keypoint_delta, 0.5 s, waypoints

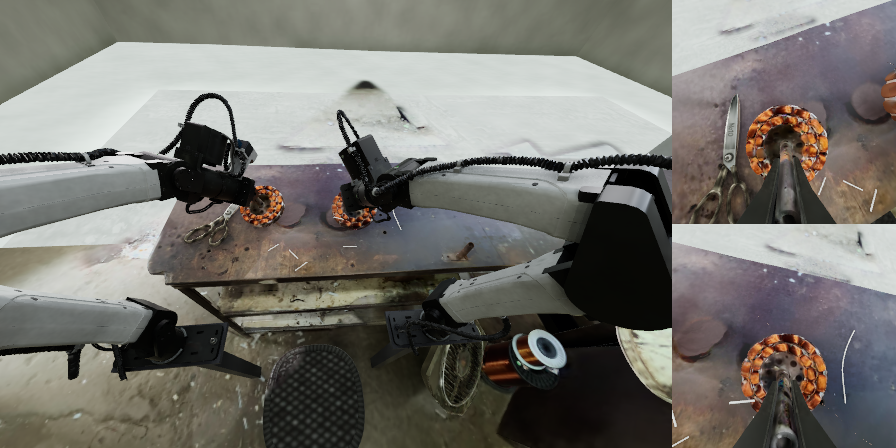R 71 419 427, -11 73 68, 96 -11 27, 14. L -207 421 426, 25 76 60, 94 -4 -34, 14. Camera 549, 3 79 61, 100 -4 0

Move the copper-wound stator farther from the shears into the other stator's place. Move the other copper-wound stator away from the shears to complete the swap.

R342499520441498459404502469 L340489425492492513518491503
